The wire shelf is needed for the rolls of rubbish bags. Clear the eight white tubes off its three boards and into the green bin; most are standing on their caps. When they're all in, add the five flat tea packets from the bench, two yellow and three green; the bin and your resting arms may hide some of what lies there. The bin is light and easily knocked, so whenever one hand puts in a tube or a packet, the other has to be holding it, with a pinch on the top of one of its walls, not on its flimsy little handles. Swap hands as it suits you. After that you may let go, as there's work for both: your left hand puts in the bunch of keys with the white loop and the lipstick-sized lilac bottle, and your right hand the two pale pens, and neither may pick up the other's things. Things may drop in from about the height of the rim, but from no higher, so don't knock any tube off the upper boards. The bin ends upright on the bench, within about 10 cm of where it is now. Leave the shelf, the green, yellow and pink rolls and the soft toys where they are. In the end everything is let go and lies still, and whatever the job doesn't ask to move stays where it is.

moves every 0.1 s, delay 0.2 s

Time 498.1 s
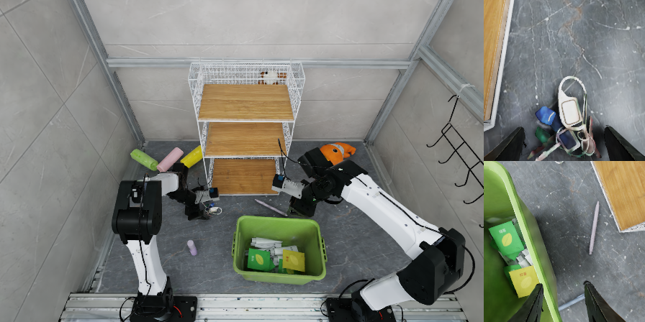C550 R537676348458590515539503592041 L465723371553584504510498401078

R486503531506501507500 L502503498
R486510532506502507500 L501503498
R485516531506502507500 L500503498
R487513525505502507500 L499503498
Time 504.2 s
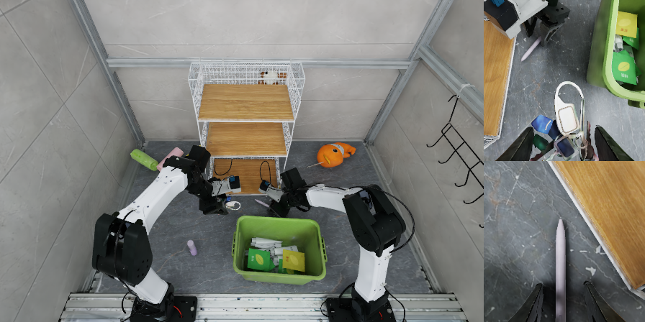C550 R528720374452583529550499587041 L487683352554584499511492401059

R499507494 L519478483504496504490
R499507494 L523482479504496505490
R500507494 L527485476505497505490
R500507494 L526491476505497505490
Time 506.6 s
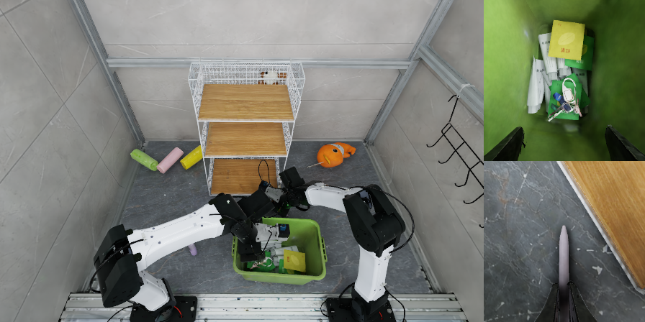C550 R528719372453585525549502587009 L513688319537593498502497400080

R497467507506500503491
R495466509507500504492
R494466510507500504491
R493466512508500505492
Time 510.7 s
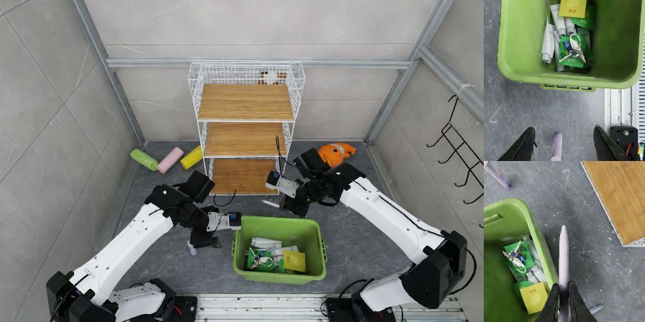C550 R530671345450585517540505592009 L481678324544590500502499400057

R512517464500509493491 L465520494501505496500
R512528471500511491491 L465521494500504496500
R510534479501512490491 L464521494500503495500
R509526491502511492491 L477515492500505496500
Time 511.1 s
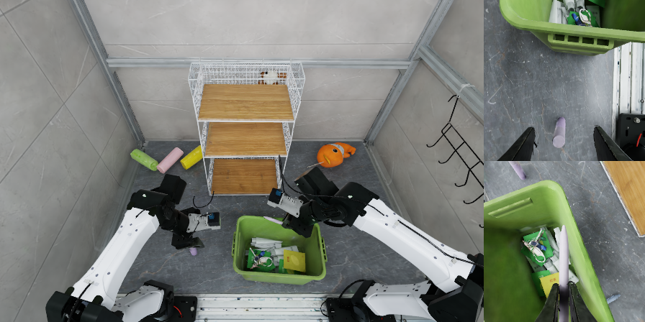C550 R531672330452586518541504591009 L468684326546589503506500400057

R509526496502509492491 L481515491499505496500
R509525499501507493491 L485515491499505496500
R509527496500505492491 L481516491497502495500
R508522498500504493491 L488512490497502496500
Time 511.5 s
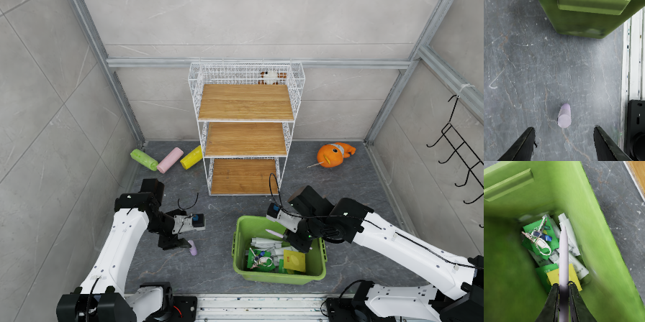C550 R532679324459589519547502588009 L457688327548588506508502400057

R506514501501503495491 L492510490497503496500
R506510503502503496491 L495509489497502496500
R506510503501502496491 L494510489496500496500
R507510502501502496491 L496509488495500496500
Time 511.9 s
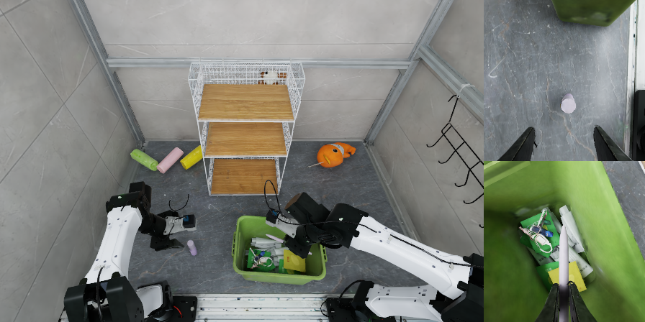C550 R532683322462590519548502588009 L451691328549587507509503400057

R507510502501502496491 L497508489495500496500
R507510502501502495491 L498508489495500495500
R506507502501501496491 L498508489495499495500
R504504501 L499507488495499495500
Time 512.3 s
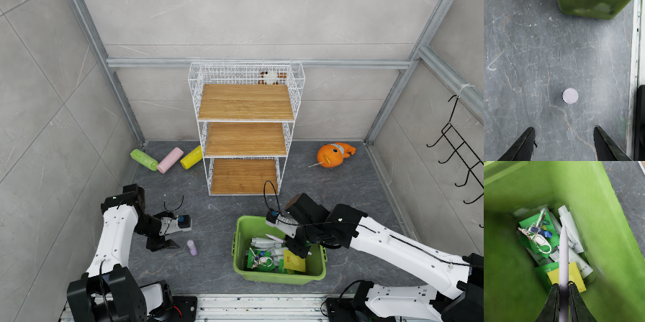C550 R532684322462590519549502587009 L448693329549587507510502401057

R503503500 L502505488496500496500
R502503500 L504504488496501496500
R500501500499500499526 L506504488496501496500
R500501499499500500526 L506504488495500496500
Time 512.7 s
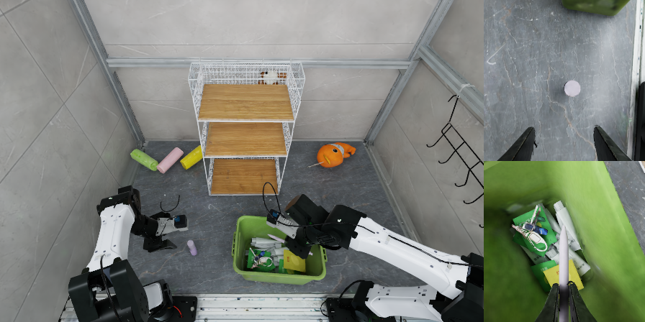C550 R533686323465591521550499587009 L446694329550586507512501401057

R500501499499500500520 L507504488495500496500
L507503488495500496500
L506502490496500497500
L504500493497500498500
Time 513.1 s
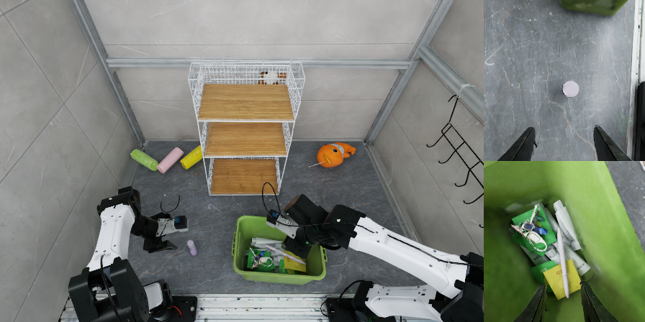C550 R533686323466592521550499587034 L446695328551586506512500401057

L502500496
L501500498
hold
hold
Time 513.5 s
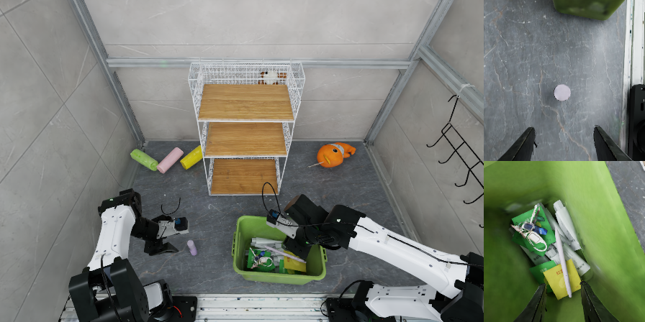C550 R533686323466592521550499587034 L447695326552585504512497401057

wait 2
R513493499496504496500 L506510505502499500500
R525485497492508493500 L512520511503498501500
R534475500489511492500 L516528516505497501500
R536468503487513493500 L516529524507495502500
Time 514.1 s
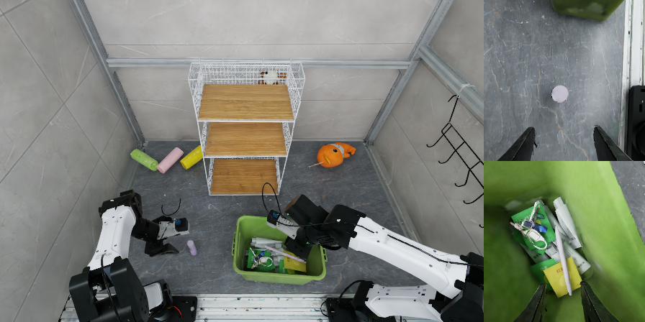C550 R534686322466592520550499587034 L447696325553585503512496401057

R527478499489509494500 L509519525508494502500
R525483499488507494500 L510518521507496502500
R526484501488507495500 L513520515505498501500
R529481512488510496500 L515520507502500500500
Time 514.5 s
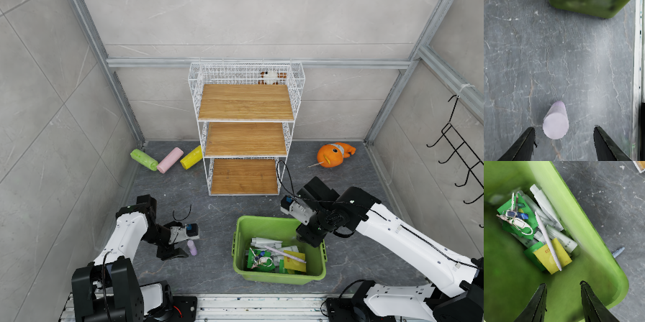C550 R545678325476596516563503578034 L454706326553585503512496401057

R530480517490511497500 L512516505501500500500
R530487520489511497500 L506508509503498500500
R530492521489511497500 L503504510503498500500
R529500523488512497505 L501501510503498500500
